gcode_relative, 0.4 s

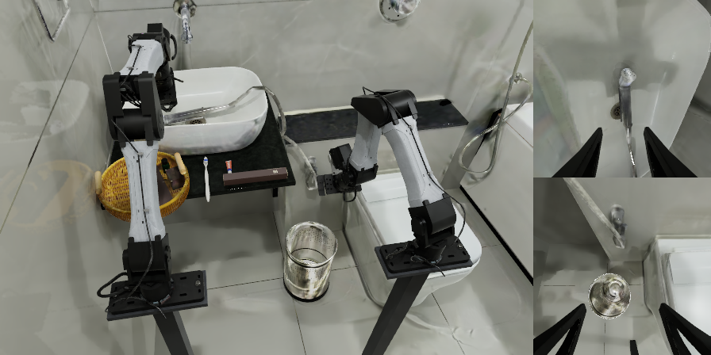R 410 -231 -150, 60 0 -80, 0 -100 0, 95. L 541 282 162, 44 5 -90, 90 5 44, 55. Camera -445 141 773, 71 -11 -70, -16 -99 0

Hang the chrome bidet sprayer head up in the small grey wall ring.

T1 G91 G1 X0.3 Y0.3 Z-0.3
T2 G91 G1 X8.9 Y-2.8 Z-5.5 A-1.6 B0.0 C2.9 S54.5
